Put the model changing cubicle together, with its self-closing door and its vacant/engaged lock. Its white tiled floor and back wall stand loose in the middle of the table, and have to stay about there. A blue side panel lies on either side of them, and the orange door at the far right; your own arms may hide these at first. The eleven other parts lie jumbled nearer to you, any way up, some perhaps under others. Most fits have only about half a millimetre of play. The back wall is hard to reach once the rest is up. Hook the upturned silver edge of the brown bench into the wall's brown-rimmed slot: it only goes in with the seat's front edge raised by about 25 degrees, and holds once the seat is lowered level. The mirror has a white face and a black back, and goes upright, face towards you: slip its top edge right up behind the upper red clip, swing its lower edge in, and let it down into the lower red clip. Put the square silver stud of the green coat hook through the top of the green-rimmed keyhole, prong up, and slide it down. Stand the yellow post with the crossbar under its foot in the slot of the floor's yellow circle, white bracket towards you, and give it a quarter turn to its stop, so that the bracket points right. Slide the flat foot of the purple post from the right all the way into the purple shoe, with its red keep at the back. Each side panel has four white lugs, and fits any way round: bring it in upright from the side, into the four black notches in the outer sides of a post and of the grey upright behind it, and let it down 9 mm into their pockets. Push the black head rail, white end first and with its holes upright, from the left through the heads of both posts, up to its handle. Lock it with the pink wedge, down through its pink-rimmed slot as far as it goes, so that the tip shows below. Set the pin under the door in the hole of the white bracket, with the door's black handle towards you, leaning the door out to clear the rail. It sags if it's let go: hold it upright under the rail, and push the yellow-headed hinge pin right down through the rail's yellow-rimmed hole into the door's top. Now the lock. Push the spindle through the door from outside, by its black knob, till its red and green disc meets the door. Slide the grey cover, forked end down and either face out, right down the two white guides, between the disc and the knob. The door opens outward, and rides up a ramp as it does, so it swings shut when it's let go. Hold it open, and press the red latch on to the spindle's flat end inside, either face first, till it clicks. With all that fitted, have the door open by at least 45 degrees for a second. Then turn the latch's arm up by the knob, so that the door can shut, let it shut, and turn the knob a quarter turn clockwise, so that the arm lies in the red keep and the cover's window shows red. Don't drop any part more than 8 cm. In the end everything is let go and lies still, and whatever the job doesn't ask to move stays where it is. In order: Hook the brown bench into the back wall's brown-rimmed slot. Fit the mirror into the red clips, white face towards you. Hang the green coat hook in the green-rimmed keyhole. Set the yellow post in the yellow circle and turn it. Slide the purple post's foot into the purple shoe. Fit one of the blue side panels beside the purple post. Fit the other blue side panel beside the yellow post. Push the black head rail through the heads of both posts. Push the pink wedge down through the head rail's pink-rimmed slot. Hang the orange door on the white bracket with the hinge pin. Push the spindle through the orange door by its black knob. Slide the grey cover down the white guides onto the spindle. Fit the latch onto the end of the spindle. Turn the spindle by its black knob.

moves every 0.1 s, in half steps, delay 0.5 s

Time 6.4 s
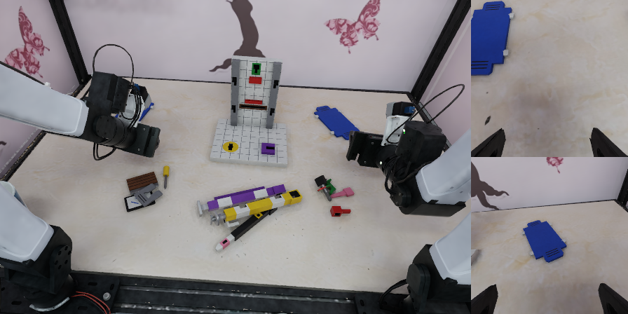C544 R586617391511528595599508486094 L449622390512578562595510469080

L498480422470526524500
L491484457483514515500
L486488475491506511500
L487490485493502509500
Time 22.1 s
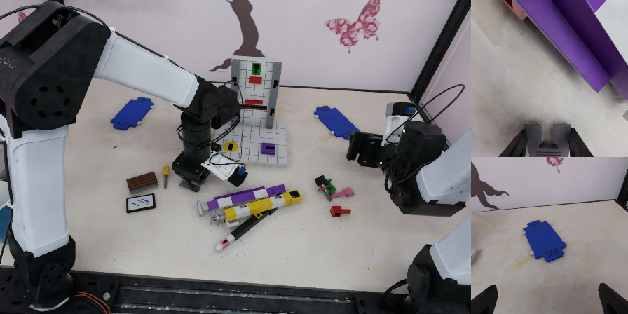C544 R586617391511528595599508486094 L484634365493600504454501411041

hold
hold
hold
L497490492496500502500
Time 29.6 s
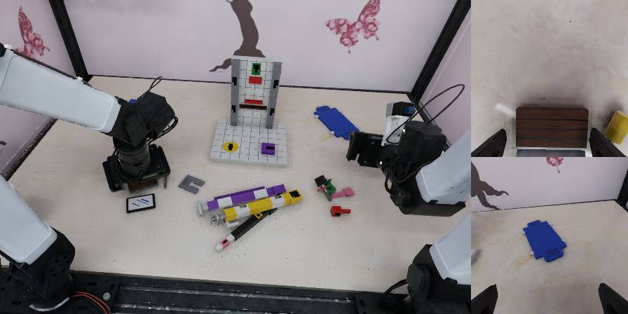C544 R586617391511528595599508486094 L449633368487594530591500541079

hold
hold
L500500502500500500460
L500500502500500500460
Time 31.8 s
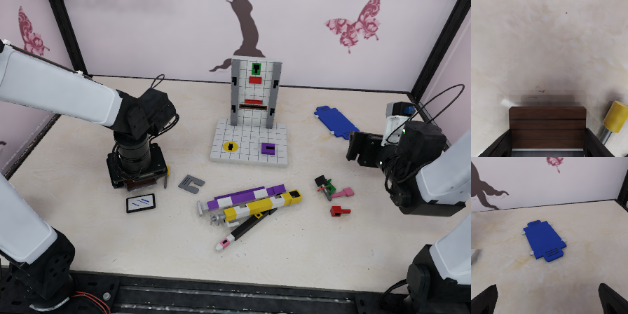C544 R585617391510529595599508487094 L450630367487596526593503537065

R312462458471412540487 L574442522528632520490
R320458434467412539481 L578438522536632523490
R327450417463412539488 L580434522540632523490
R342438402463414537486 L582426520548632522490
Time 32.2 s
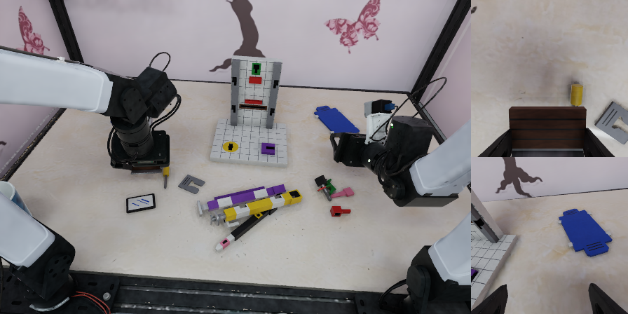C544 R567619392482536592597519512073 L456620369495595532600505502065

R353428391463414535492 L580422518552630524490
R370428398468424529494 L581416516560628523490
R382430405472432524500 L581414512564626525490
R402448429479450518500 L581410510568622525490
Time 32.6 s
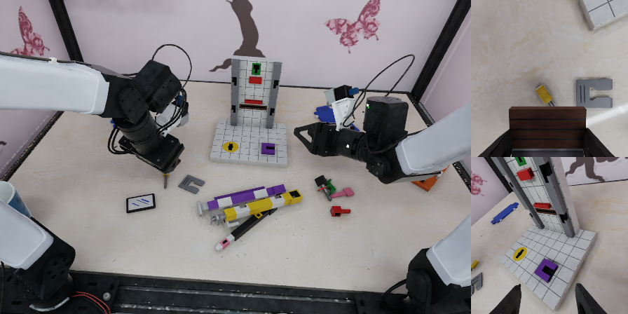C544 R538613387440537571579539546049 L466616369507593537580517443065

R418466450483466511500 L579410506572618525490
R442492472486480505500 L570412503568604519490
R459504487490488501500 L564414501563590513490
R478502496494494500500 L550424500550564504490
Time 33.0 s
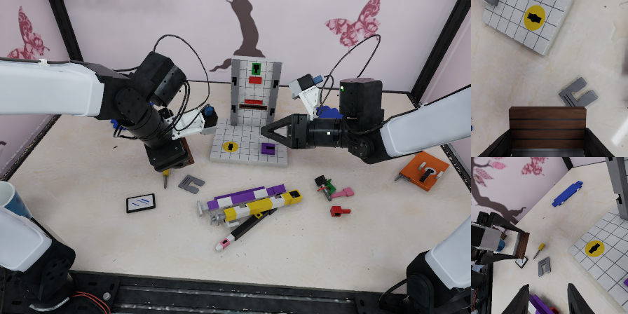C544 R515603374413533536549557566037 L475611368521587544528538412065

R486494499 L540434501538542497490
R490490501 L528442504527524492490
R490490501 L523450506519514488490
R490490501 L519452507515508487490
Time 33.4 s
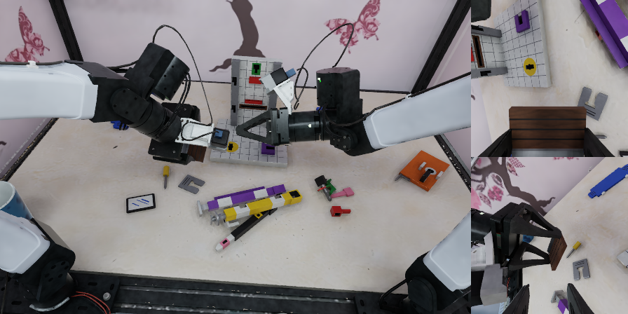C544 R502598365406529519534564569037 L484604367536580549472559424065

R490490501 L519454507513504485490
R492494501 L517454507513502485490
R494498500 L517454509513502485490
L515458507511502485490
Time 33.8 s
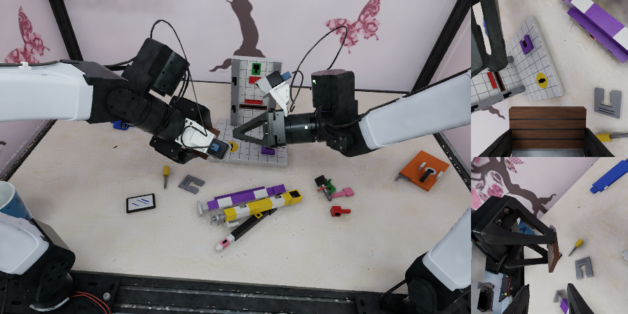C544 R501599365406530517534566568037 L487601366542576550454565440065

L512470505507502489490
L508484505504500494490
L504492504
hold
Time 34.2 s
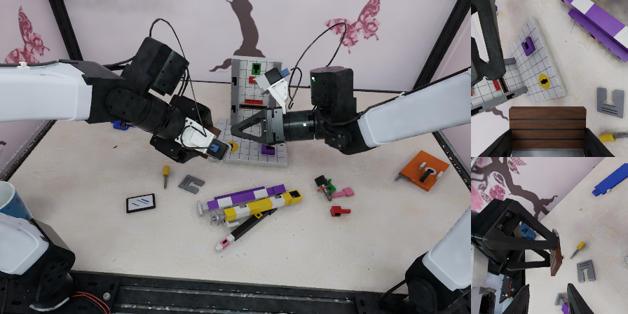C544 R500598365406529517533565569037 L487600366543574551453567442065

hold
hold
hold
R490500503500500502500
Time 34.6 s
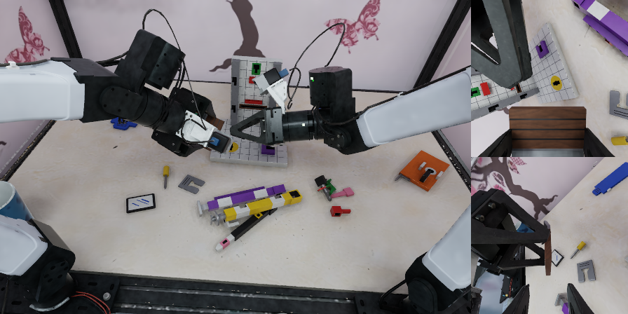C544 R500598365406529517532565568037 L489596367548570553456572446065

R481500508502500504500
R467502511
R457500513504502504500 L498504500
R455500516506504504500 L498504500
R459500515506506502500
R471502514504506502500
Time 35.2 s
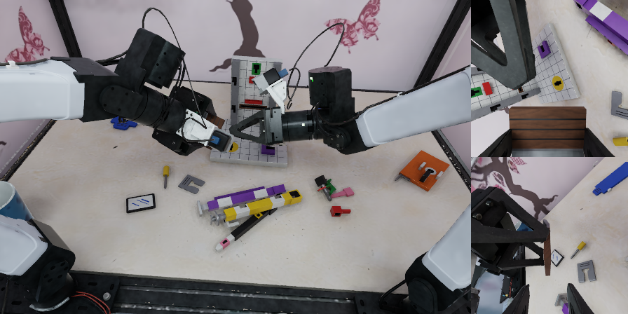C544 R499598365406529516532566568037 L489595367548569554457572446065

R477500512504504502500
R489498513504506502500
R495496510504506502500
R499494510504506502500
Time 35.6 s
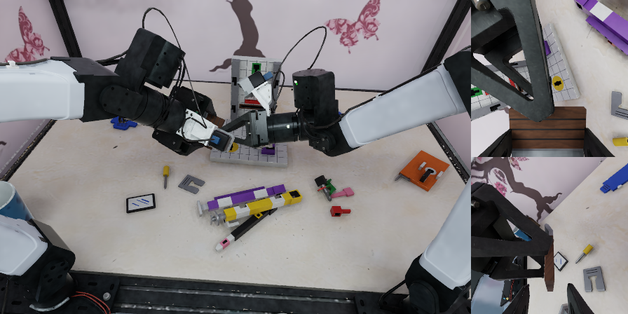C544 R492600365405529513529567569037 L489595367548569554457572446065

R501494510504506502500
R501494510504504500500
R501496508504504500500
R501496508
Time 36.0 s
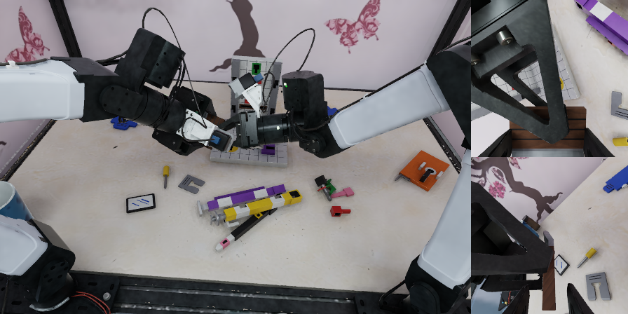C544 R488601365405529513529567569037 L489595367548569554457572446065

R502498504
hold
hold
R500498500502500502463
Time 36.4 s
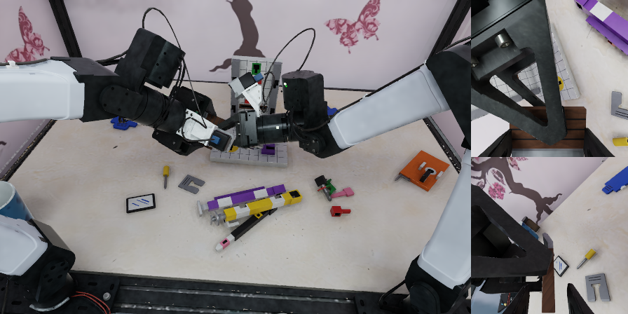C544 R488600366405528514530567569037 L489595367548569554457572446065

R500498500502500502463
R500498500502500500484
R500498500500500500494
R500498500498500500494
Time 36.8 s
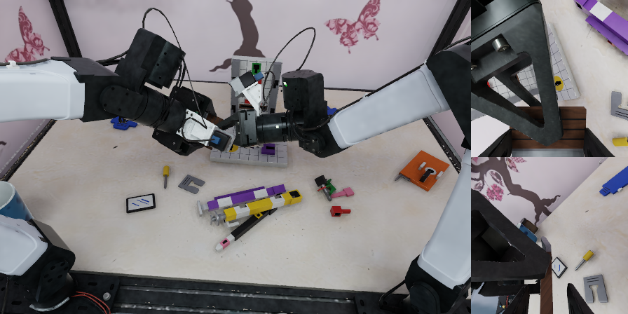C544 R488600367405529515531566568037 L489596367548569554457572446065

R500498500498500500494
R500498500
hold
hold
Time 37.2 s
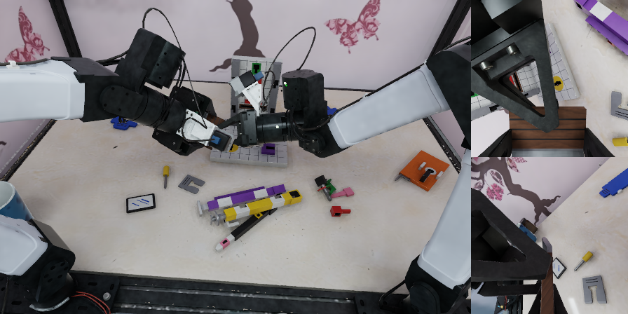C544 R488600367405528515531565570006 L489596367548569554457572445065

hold
L500502498500500502514
L500502498500500502514
L498502500500500500513
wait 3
L495500490498502502500
L487500483494502504500
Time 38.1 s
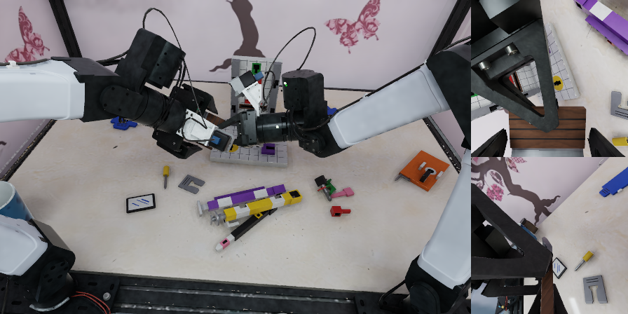C544 R488600367405528515531566569007 L489596367548570554457572445078

L474484470494502504500
L465464461
L465444459500502500500
R502500504 L469438466504502496500
L483456481
L489478489
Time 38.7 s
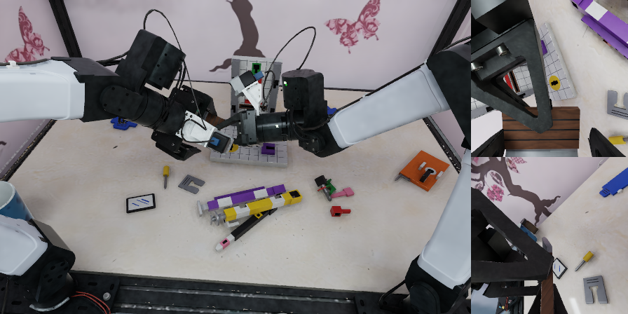C544 R488600367405528515531566569007 L488596366547571553456570444078

L496492494
L498492498
L500490500
L500490500
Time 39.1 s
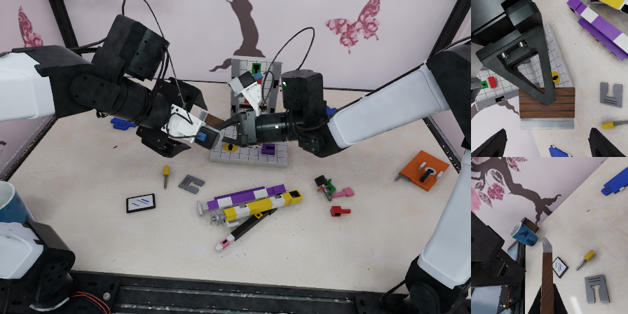C544 R488600366405529514530566569007 L484589361548570554457572445078

L500488500
L500490500
L500492500
L500496498
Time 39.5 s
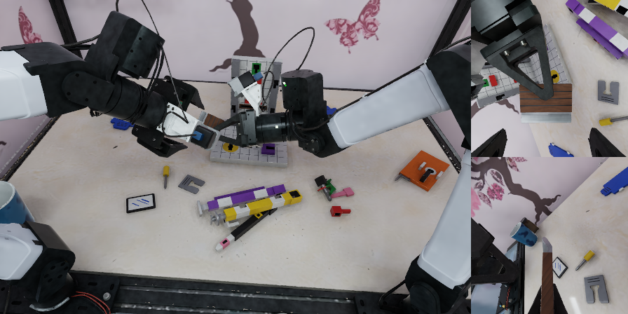C544 R488600366405529515531566569007 L483588360547570553456571445078

hold
hold
hold
hold
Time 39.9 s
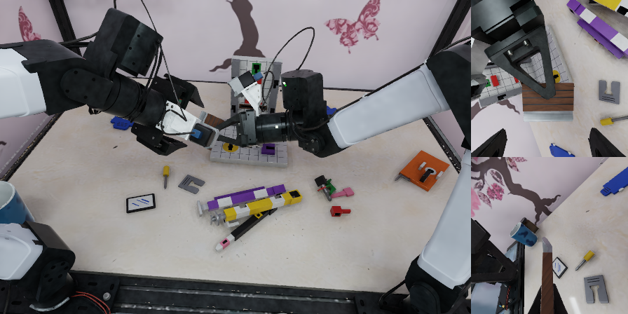C544 R488600366405529515531566569007 L483587360548570553456571445078

hold
R505506518486514501494 L508500505489496485500
R509512535470528500494 L517498509479492467500
R521524563446552502494 L512500527462480445494
